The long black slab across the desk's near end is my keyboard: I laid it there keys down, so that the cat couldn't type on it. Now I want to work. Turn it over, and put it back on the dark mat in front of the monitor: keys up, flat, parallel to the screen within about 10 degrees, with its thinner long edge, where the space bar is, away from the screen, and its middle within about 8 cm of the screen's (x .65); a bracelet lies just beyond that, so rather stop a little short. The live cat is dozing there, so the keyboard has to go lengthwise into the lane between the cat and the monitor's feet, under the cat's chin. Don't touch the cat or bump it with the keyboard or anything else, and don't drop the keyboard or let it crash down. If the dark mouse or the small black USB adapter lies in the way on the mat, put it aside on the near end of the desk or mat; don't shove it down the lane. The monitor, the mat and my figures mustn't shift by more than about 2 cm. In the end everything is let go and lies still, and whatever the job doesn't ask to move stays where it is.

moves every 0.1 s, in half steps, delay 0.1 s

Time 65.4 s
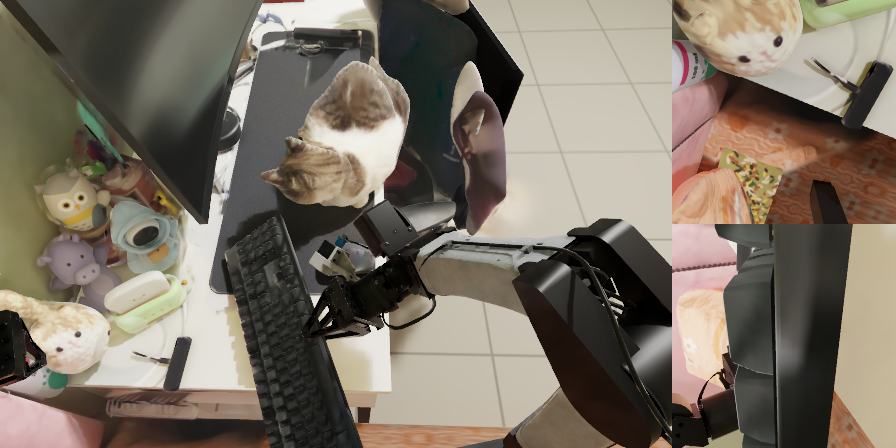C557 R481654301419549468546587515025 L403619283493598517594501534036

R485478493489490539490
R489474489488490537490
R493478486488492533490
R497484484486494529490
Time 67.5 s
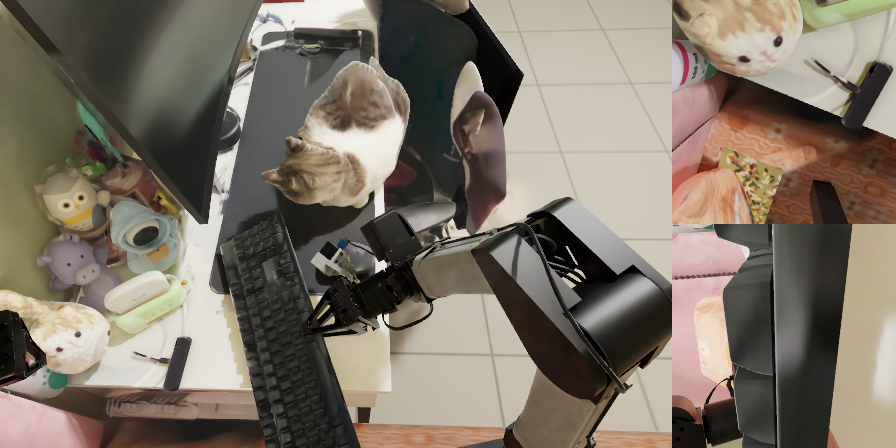C557 R480658303413538468535593514025 L403619283493598517594501534036

R501498488494498500490
R501498490494498500490
R501498490494498500490
R501498490494498500490
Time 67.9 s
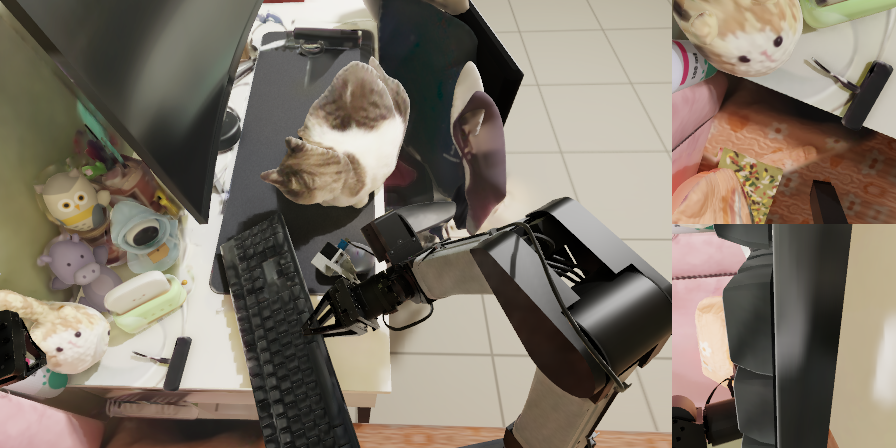C557 R480659303413537468535593514025 L403619283493598517594501534036

R501498490494498500490
R498500502504500498540
R495504516514502497540
R493506517516502495540
R493508521518502493532
R491508521517502491526
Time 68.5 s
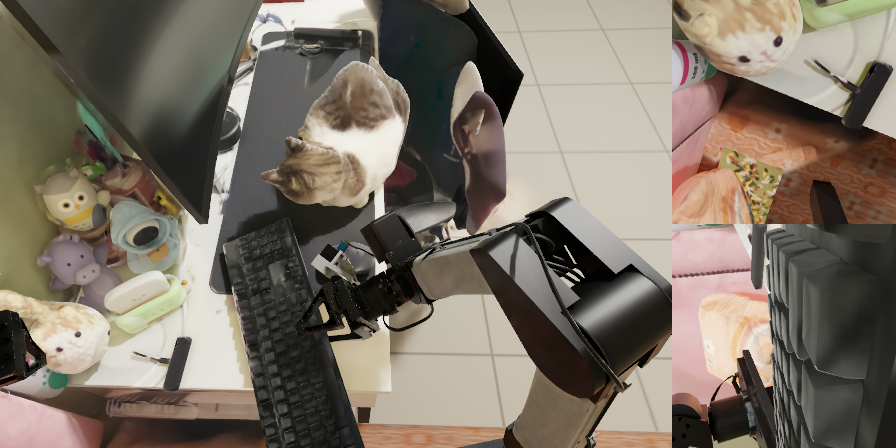C557 R480658302413536467535593511075 L403619283493598517594501534036

R492510523519504491511
R492510527519504489500
R490508527519504489500
R496510530521504485500
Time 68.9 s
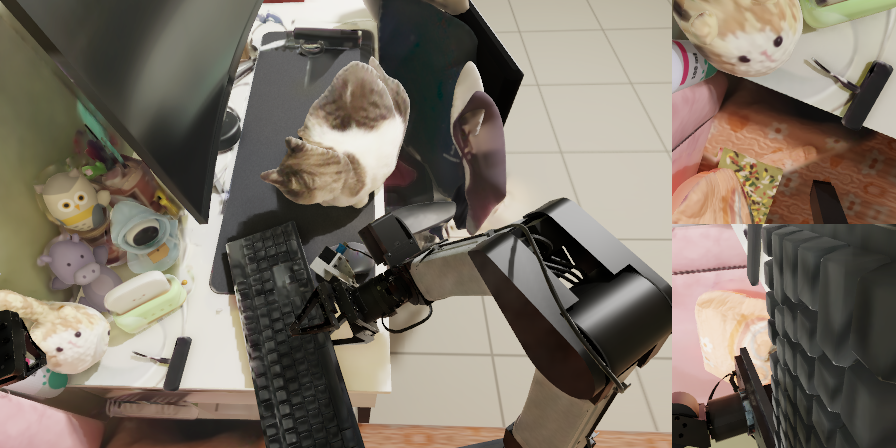C557 R480659301414538466536593511094 L403619283493598517594501534036

R502510532525504480500
R506512534526504476500
R512514535528504474500
R517512539532504472500
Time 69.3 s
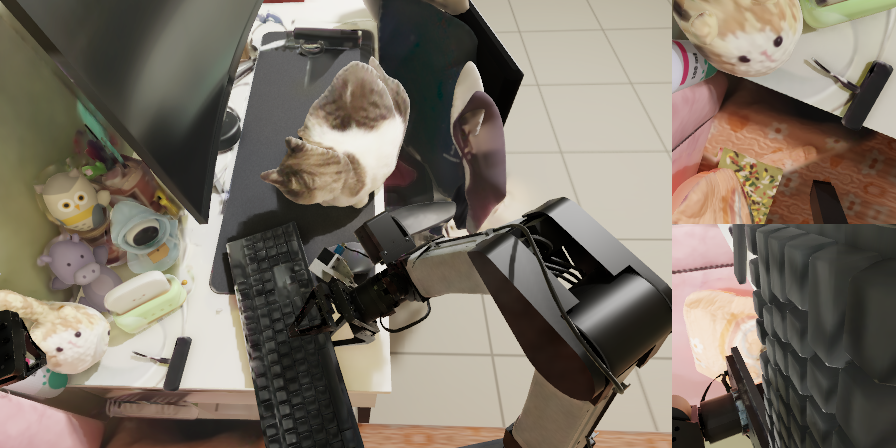C557 R480660301416543465542590511094 L403619283493598517594501534036

R519508541534504472500
R519506543536502471500
R519502545538502471500
R523508547538502467500
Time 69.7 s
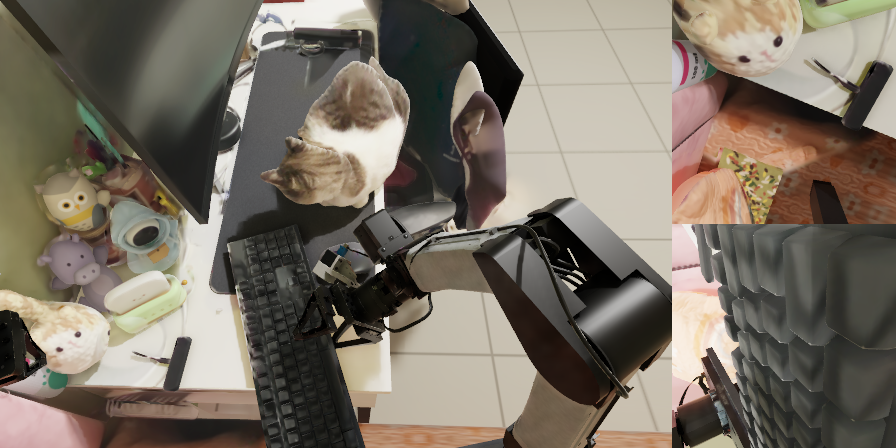C557 R482662301421551466550586511094 L403619283493598517594501534036

R527512546540502463500
R531518546539500459500
R539532543539500453500
R539504541540500445500
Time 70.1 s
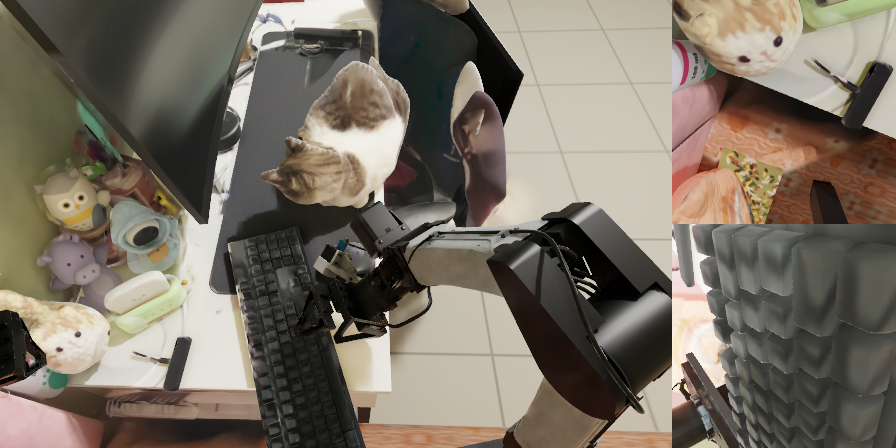C557 R484661302427561469559579516094 L403619283493598517594501534036

R537470544544500439500
R533448538550494440500
R538446529550490440500
R551476507546484441500
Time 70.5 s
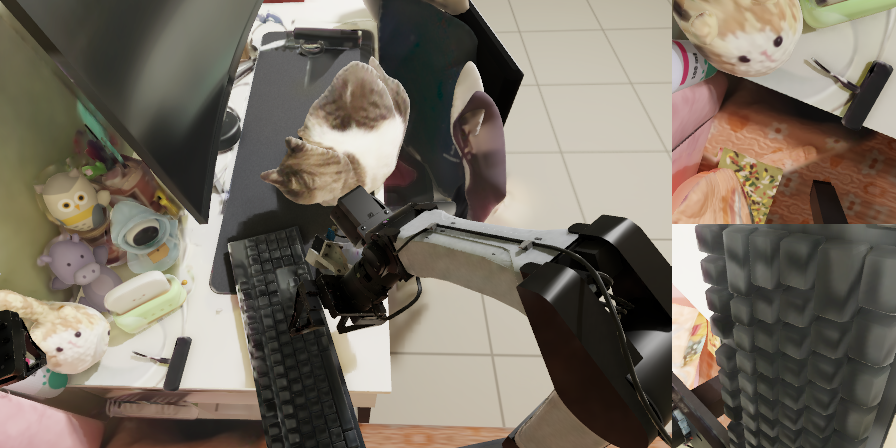C557 R484656303439574472570567525094 L403619283493598517594501534036

R559500490544478439500
R563508484546472443500
R559502488551468448500
R552492496553466454500
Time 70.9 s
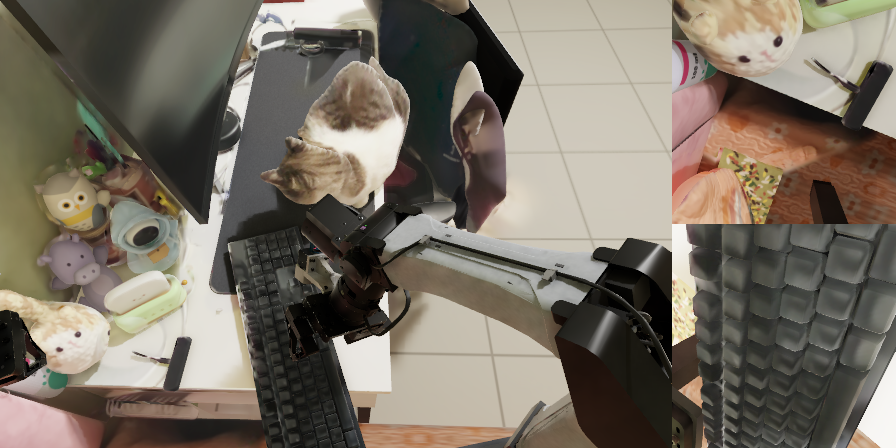C557 R487652294460588474578547542094 L403619283493598517594501534036

R548488501555464456500
R546486503555464458500
R544486505557462460500
R542484505556462464500
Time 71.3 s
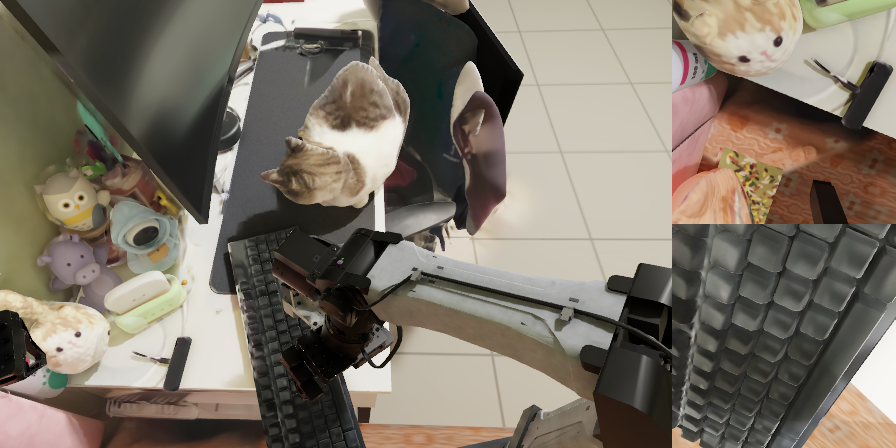C557 R490651284479595478574530561094 L403619283493598517594501534036

R538482505556460468500
R534482506554458474500
R530482504555456478500
R526482504553454484500
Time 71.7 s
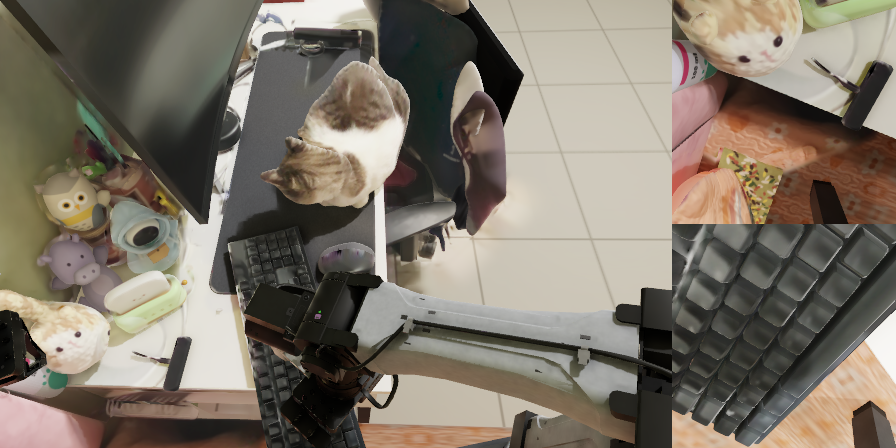C557 R493650274494599485561515577094 L403619283493598517594501534036

R524486502551454486500
R524490500549452491500
R524494496548450493500
R520496497546448495500
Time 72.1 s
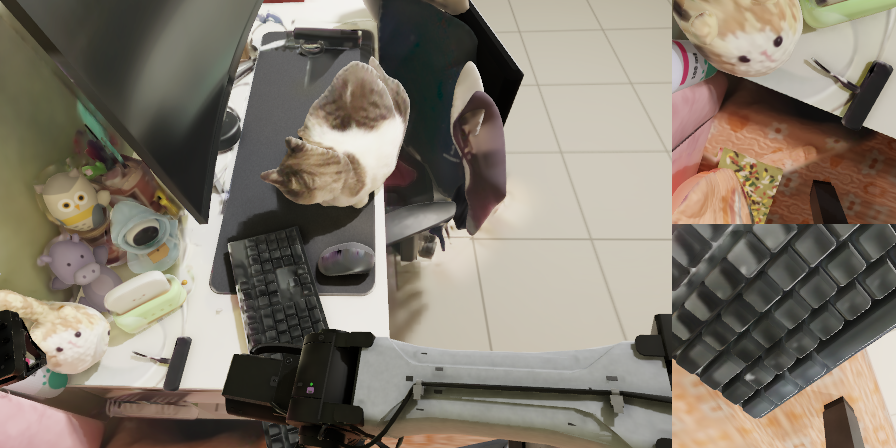C557 R494649265499600493544507589094 L403619283493598517594501534036

R512494497546448499500
R508494497544448501500
R506492496544448503500
R502490496545448507500
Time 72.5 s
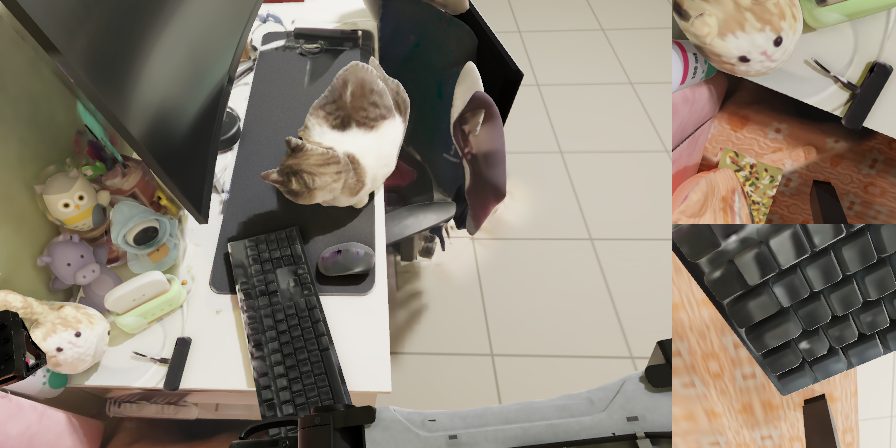C557 R497650253502600500516500599094 L403619283493598517594501534036

R498490496545446509500
R493490519541462509500
R488490523539466511500
R486490525539468511500
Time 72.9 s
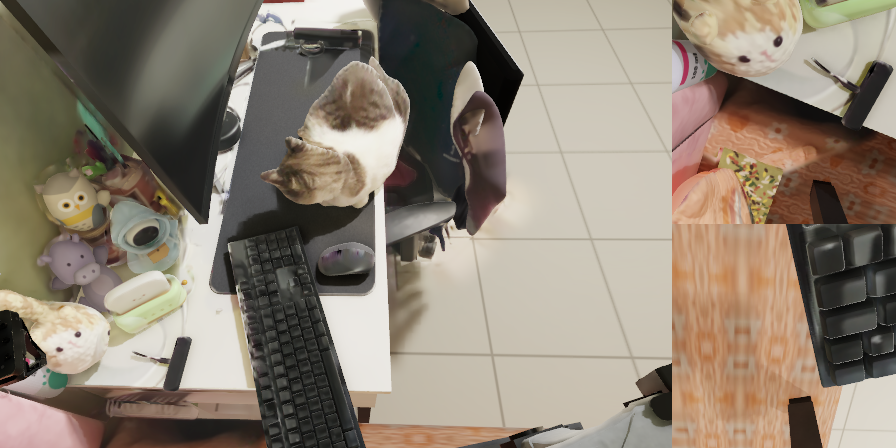C557 R499650244501600505493495600094 L403619283493598517594501534036

R485490519539464511500
R484490527535472512500
R480492533535476512500
R478492534535478512500
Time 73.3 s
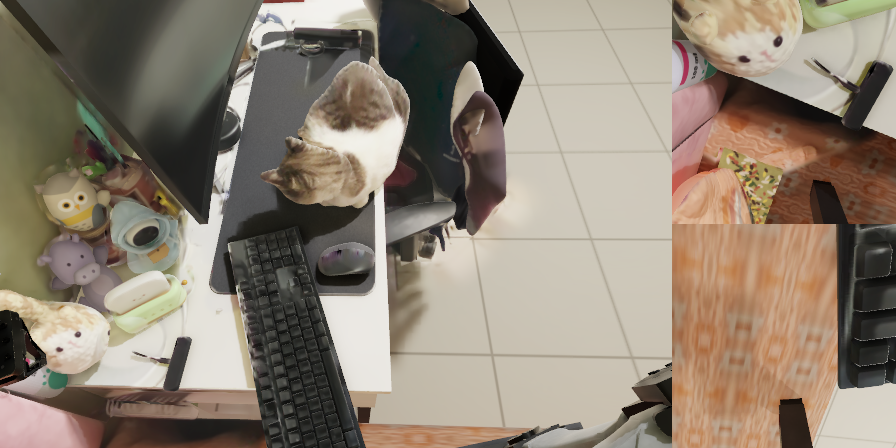C557 R500650239500600507481493598094 L403619283493598517594501534036

R476492532535478512500
R476492532535478512500
R472488532533480514500
R472486530533478516500
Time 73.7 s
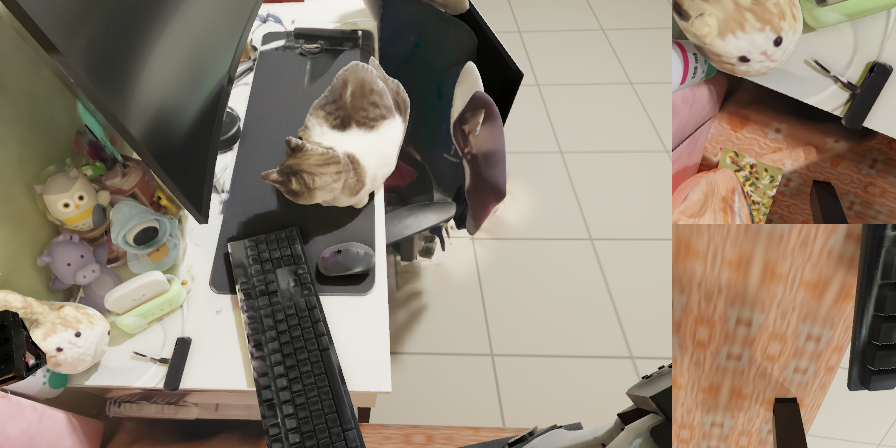C557 R501651237500600509474491596094 L403619283493598517594501534036

R470486530531480516500
R466486536531484516500
R465486541531488516500
R465484545529490518500
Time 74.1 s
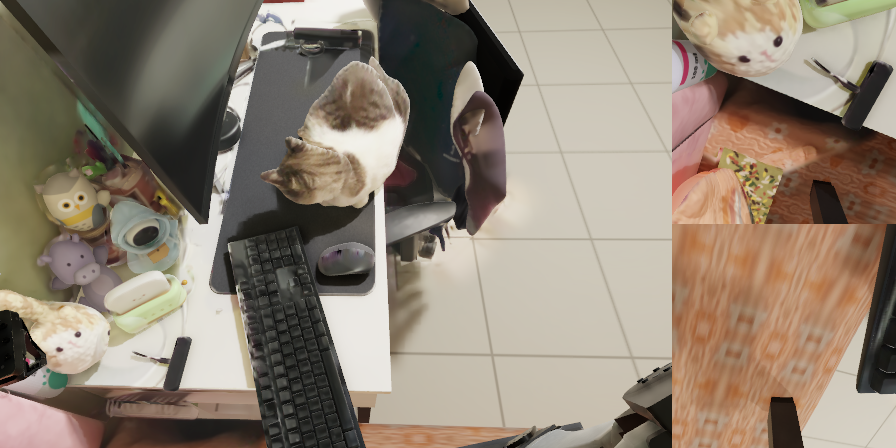C557 R502652235500599510468490594094 L403619283493598517594501534036

R463482543529490518500
R463482543527490518500
R463482543527490518500
R467482540527492516500
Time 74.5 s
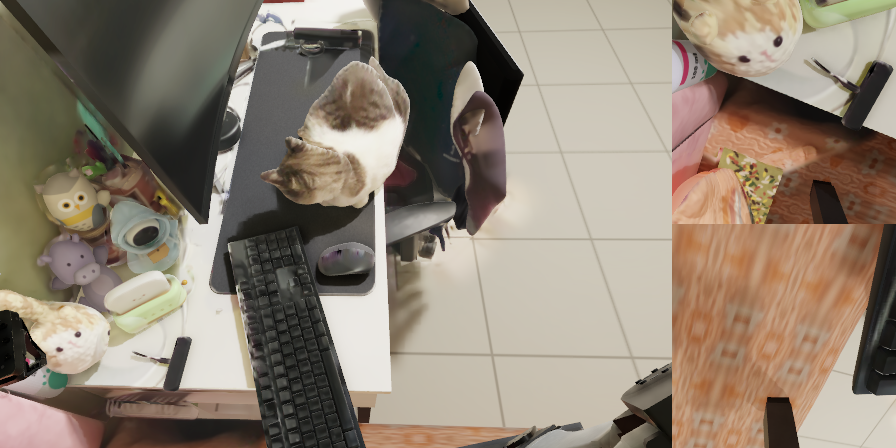C557 R501652235499599512467488594094 L403619283493598517594501534036

R471484538525494516500
R478490536523498512500
R484494531519500509500
R488496525515500507500
